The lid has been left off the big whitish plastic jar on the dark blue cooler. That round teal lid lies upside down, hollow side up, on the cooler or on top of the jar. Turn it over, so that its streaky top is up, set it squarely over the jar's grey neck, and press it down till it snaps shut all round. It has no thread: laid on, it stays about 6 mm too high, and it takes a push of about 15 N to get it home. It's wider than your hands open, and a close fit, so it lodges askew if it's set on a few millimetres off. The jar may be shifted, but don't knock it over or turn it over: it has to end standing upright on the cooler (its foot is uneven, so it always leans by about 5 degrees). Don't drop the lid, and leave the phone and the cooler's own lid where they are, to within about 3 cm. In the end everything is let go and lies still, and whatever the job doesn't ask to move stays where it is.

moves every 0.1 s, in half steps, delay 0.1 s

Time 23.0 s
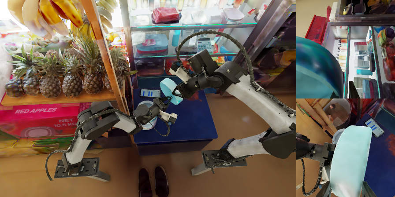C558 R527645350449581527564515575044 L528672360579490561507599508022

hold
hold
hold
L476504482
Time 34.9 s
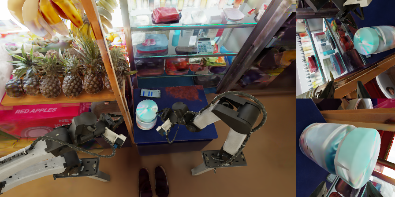C558 R511709350430559539449420530056 L466661324566549557460587470033

R486468517512500511500
R491478512508500508500
R493488504505500505500
R496494501
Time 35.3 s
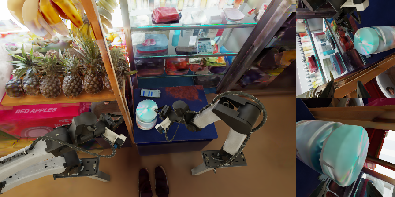C558 R509704353427553543454415525056 L466661324566549557460587470033

hold
R500504498
R500506498
R500506498
R500504498
R502504499
R502504499
R502504499
R501504496
R501498496491500485492
R503492497482500473492
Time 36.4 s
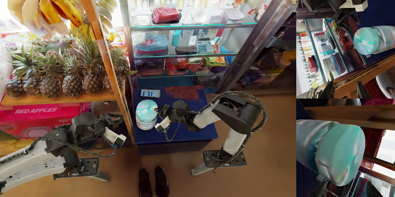C558 R508704353427553543454415525054 L466661324566549557460587470033

R504484499477500461484
R511490490472500454484
R519516480466500444484
R528536472461498439484
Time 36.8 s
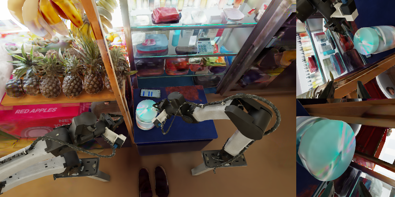C558 R505695357433562541446421530032 L466661324566549557460587470033

R523542475460498437484
R517546482460498437485
R510558484459498434488
R511562482459498434492
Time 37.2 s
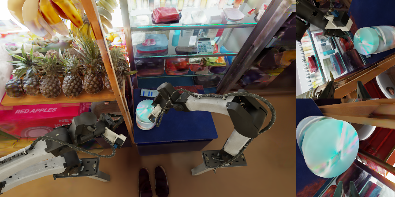C558 R501693360451581530429442540004 L466661324566549557460587470033

R508556483460498435500
R508550485460498437500
R510548484461498439500
R517546480463500441500
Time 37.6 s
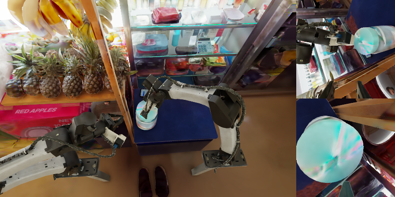C558 R494695364467592521420462545000 L466661324566549557460587470033

R528546472466500446500
R533546465468500453500
R538548464471500458500
R535546465474500463500
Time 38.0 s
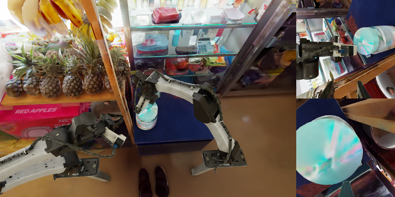C558 R491697366484598511415481548000 L466661324566549557460587470033

R530546470477500468500
R526544471479500470500
R523542473480500470500
R525538473481500475500
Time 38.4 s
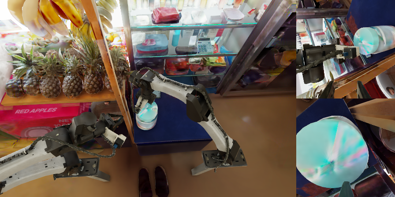C558 R490700367491599507414489549000 L466661324566549557460587470033

R530534470483500477500
R532530469484498480500
R528526472486498482500
R525526475487498485500
